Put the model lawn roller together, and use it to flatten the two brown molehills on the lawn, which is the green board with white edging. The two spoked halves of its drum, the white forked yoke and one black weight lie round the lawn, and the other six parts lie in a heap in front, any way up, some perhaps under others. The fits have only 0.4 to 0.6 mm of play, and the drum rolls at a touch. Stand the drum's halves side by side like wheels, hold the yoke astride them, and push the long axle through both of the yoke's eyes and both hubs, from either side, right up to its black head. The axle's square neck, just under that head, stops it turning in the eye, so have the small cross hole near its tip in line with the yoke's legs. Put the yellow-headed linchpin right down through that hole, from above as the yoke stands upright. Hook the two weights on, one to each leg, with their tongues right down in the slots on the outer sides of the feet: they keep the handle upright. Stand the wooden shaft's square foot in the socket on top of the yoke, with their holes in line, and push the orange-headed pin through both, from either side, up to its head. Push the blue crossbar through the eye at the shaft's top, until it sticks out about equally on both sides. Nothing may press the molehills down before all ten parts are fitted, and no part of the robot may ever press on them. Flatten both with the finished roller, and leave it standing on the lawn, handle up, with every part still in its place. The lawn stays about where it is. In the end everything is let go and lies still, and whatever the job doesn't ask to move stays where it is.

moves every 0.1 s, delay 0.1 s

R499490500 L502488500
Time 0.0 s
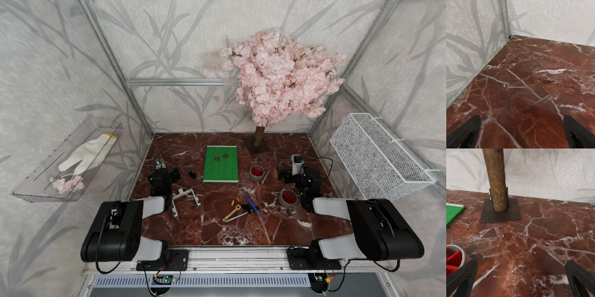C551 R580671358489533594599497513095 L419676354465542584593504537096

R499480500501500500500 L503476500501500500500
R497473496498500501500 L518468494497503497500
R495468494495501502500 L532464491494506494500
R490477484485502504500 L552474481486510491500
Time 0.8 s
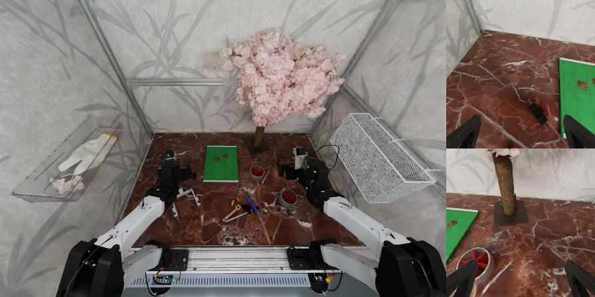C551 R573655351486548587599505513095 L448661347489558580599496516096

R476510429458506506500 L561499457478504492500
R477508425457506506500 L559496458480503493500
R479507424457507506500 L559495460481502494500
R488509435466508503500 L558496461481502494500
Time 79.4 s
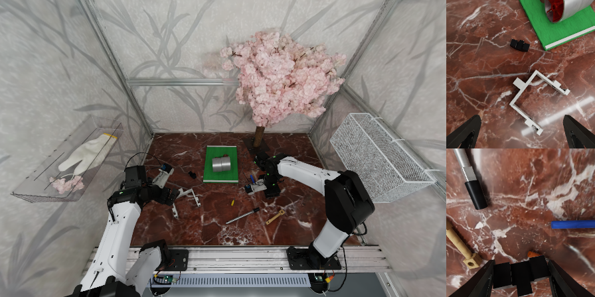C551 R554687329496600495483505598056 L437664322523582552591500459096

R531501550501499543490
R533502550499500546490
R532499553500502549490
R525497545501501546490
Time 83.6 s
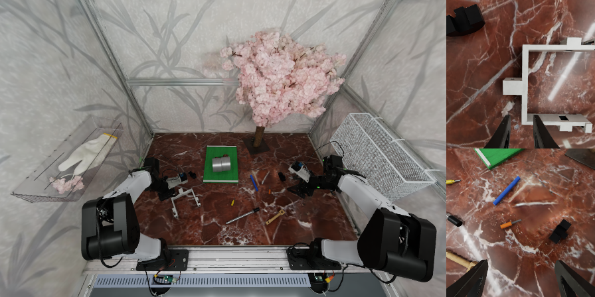C551 R580669328455579542572504570073 L435688326526595515546501411028

R523483483497542493500 L501501497
R521490487497531495500 L500500498
R520495489497523496500
R517499495498515496500
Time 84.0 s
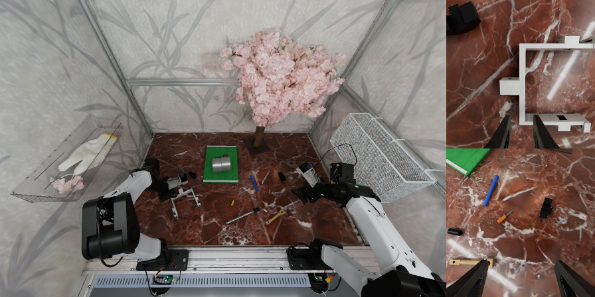C551 R583664323469581549586503550073 L436688326526595514546500411028

R514501500499511496500
R512501504501508496500
R512499506503506496500
R511499507504505496500
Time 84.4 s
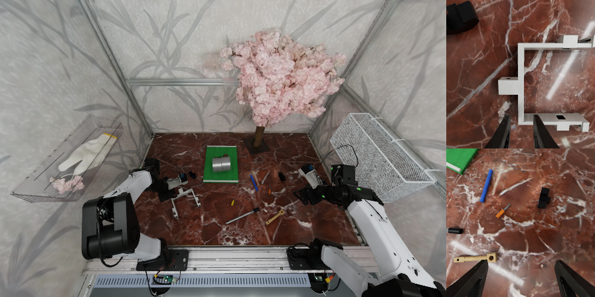C551 R584665321471583547589505545073 L436688325526596514546500411028

R511498508504505496500
R509497508504504497500
R507496508504503497500
R505497506503501498500
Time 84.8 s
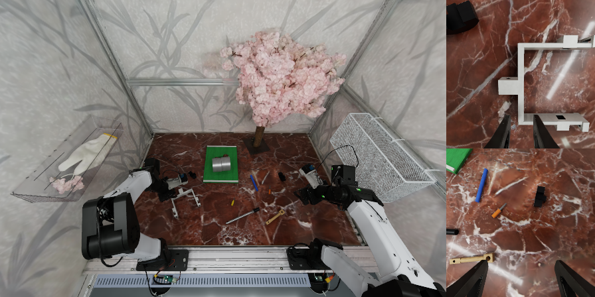C551 R585665322475583550590501543073 L436688325526596513546500411028

R503498504
hold
hold
hold
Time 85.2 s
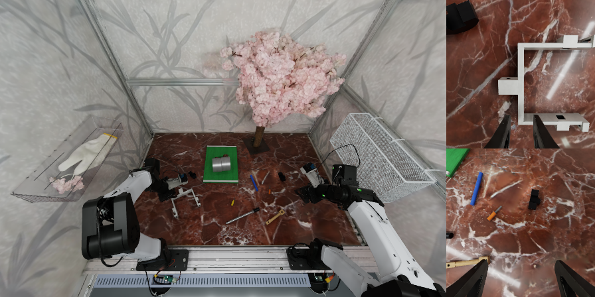C551 R586664323476582552591500542073 L436688325526596513546500411028

hold
L501512502
L501524503501499500500
L501529502
L501528500
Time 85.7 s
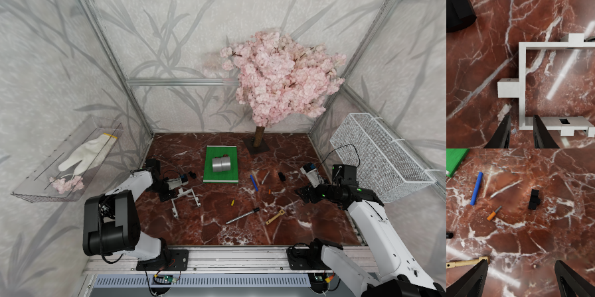C551 R586664323476583551591500542073 L436694325527596512546498411028

L500518503
L500513504
L500508503
L501506500
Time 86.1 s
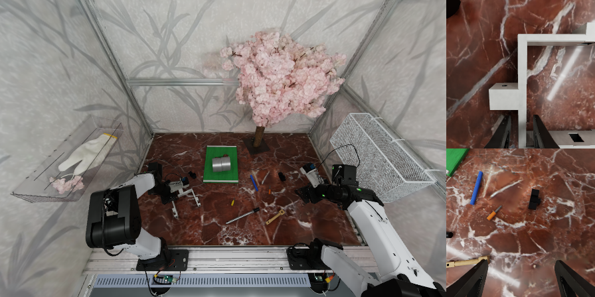C551 R586665323476583551591500542073 L436697326526595514546500411028

L501504499
L501504498
L502504497
L502504497
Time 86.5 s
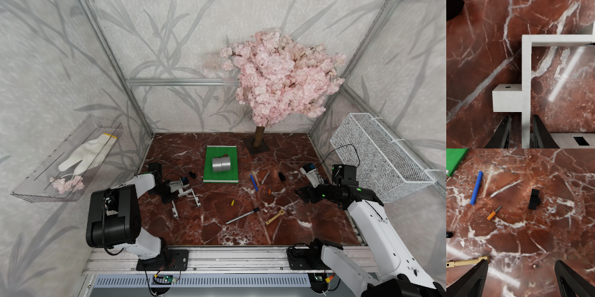C551 R586665323476583551591500542073 L435698327526595515546501411028

L502504497
L501502498
hold
hold
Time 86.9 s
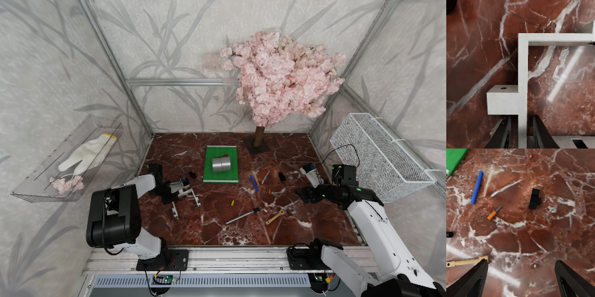C551 R586665323476583551591500543073 L436698326526595514547500412028

hold
L500500499500500500472
L500500499499500500472
L500500500500500500489
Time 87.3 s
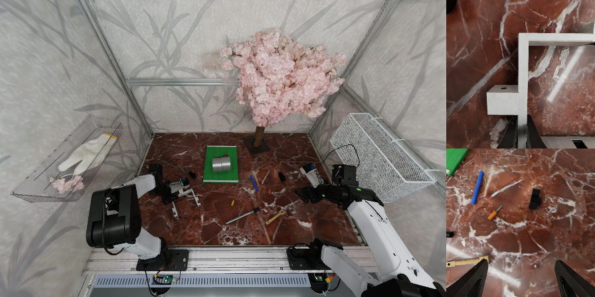C551 R586665323476583551590500543073 L436699326526595514547500412008

L500499500500500500493
L500499500500500500493
L500499500500500500493
L500489500
L500479500
L500470501
L499463503
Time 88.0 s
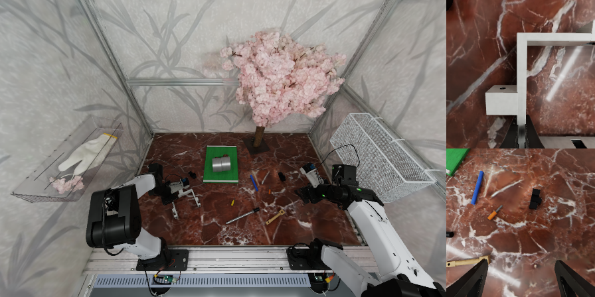C551 R586665323476583551590500543073 L436696325527596512547498412008

L499470504
L500481501
L500490499
L500492501
